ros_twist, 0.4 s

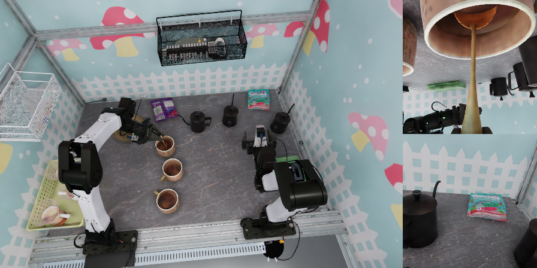R 363 -318 141, 99 -11 -10, -9 -99 15, 94. L 384 102 137, -2 -75 -66, 99 -12 11, 16. Camera -137 -48 933, 55 -3 -84, -8 -100 -2

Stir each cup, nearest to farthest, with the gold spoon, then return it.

right_twist: {linear: {x: 0.000, y: 0.000, z: 0.000}, angular: {x: 0.00, y: 0.00, z: 0.00}}
right_gripper: {position: 0.094}
left_twist: {linear: {x: -0.017, y: -0.044, z: 0.002}, angular: {x: 0.00, y: -0.01, z: 0.00}}
left_gripper: {position: 0.000}
